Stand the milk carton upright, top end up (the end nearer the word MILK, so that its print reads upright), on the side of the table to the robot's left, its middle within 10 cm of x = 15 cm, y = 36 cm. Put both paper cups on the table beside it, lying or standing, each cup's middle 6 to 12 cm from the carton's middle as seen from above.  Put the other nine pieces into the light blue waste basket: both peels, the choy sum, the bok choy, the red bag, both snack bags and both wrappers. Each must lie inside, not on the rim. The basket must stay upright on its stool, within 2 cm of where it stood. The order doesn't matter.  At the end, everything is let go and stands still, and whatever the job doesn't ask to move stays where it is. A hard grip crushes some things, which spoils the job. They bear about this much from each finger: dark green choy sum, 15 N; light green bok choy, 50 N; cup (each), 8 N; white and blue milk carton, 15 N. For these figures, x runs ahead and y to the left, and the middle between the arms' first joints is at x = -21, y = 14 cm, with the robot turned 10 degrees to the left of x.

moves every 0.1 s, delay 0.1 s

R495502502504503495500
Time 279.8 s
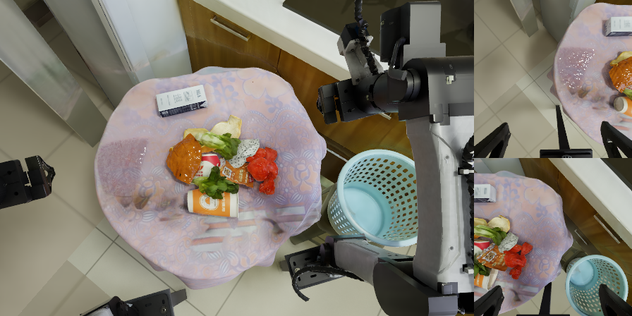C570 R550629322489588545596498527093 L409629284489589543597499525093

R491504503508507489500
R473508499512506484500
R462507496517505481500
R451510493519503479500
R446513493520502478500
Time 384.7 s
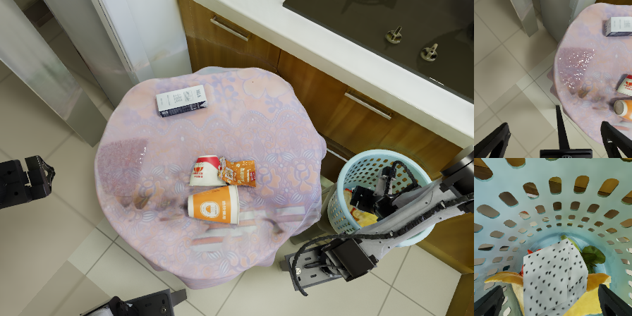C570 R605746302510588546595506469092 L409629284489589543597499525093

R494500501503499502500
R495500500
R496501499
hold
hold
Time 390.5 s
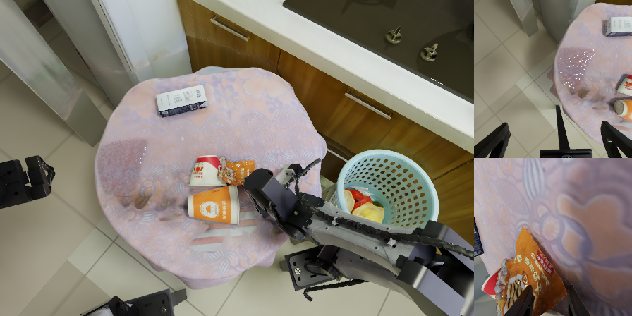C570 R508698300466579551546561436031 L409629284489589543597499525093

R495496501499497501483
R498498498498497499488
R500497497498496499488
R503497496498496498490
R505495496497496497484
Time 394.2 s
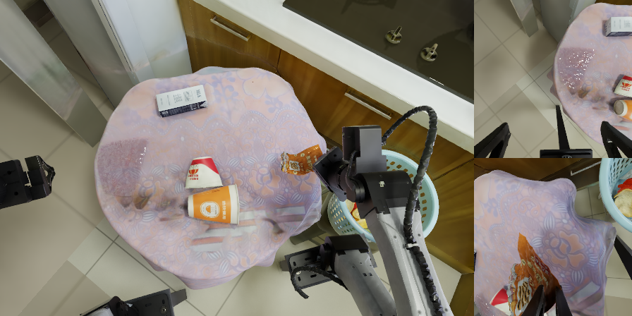C570 R552673302491591542564537433013 L409629284489589543597499525093

R573499500493487478490
R577498501494489477490
R581499505495491474490
R587501509496493470490
R583510514499493469490
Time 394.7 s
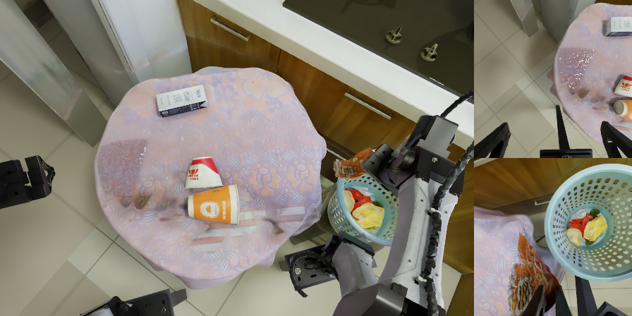C570 R584674302513594531572513432013 L409629284489589543597499525093

R580518518500494468490
R568535517502496476490
R559551513503498484490
R547560510505500489490
R538563511507501491490
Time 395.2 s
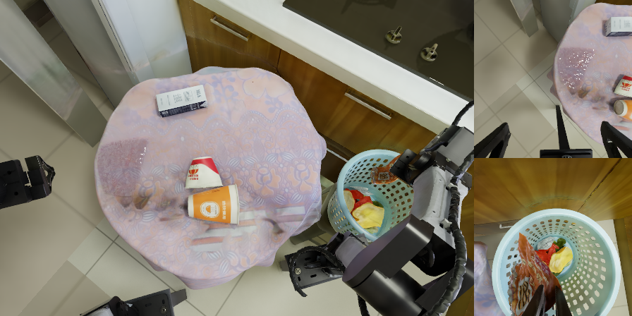C570 R610689303534590527575492434013 L409629284489589543597499525093

R524565513508499492490
R516566513508499492490
R508562510507499494490
R505556508506499495490
R504542508505500496490
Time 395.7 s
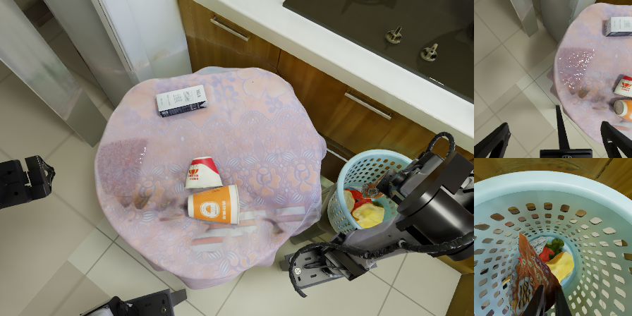C570 R613721301534591524574490434013 L409629284489589543597499525093

R503534506505500497490
R499527502503500499490
R494525498501500501490
R494516498
R496507500
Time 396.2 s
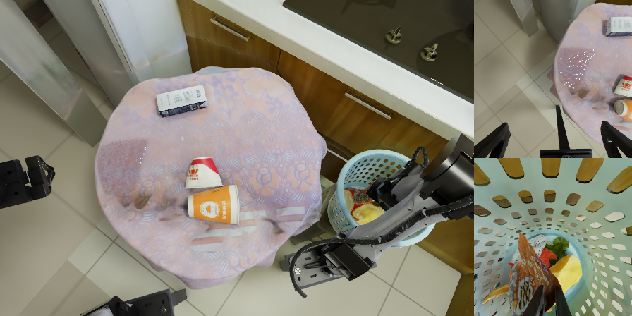C570 R613736300533591524575490434013 L409629284489589543597499525093

R497501501502500500531
R497501500501500500531
R496502499501500501524
R495502499
R495502498
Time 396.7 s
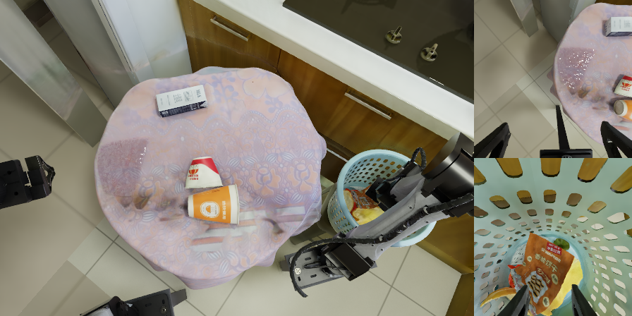C570 R613736301534591525574490434042 L409629284489589543597499525093

R495503497
R495503497
R496502498
R498501499
hold
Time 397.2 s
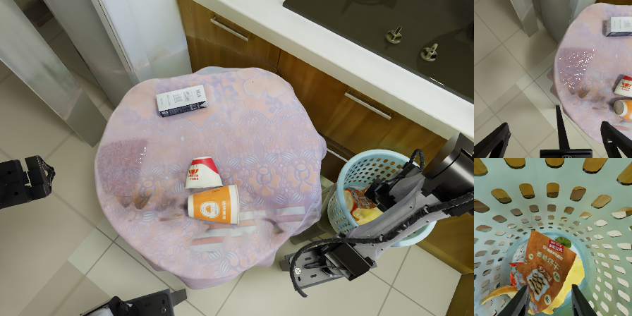C570 R612737300533591525575491434042 L409629284489589543597499525093

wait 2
R487493490493492506500
R475486480485484513500
R473463479482475515500
R477443481481469516500
R482427484482465515500
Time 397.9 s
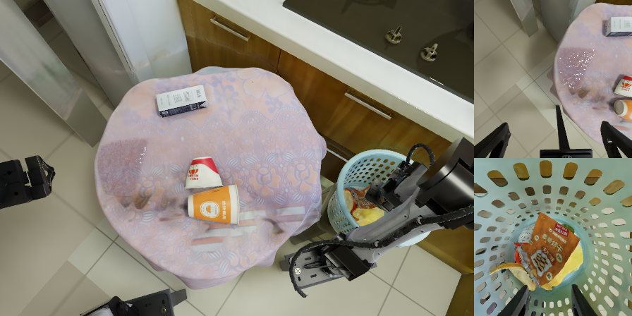C570 R608730298523595520583491446042 L409629284489589543597499525093

R481421482480462516500
R475419479479461517500
R472418478478460517500
R467420479479460516500
R464422480479459514500
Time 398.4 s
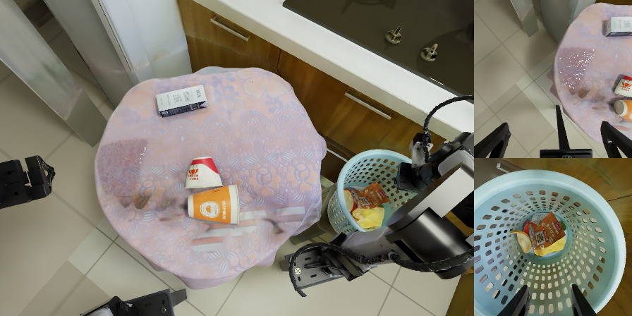C570 R611698300509599512599493485042 L409629284489589543597499525093

R457430486485462508500
R454435491491466502500
R439446488499470497500
R431452486506472493500
R423467482508478492500
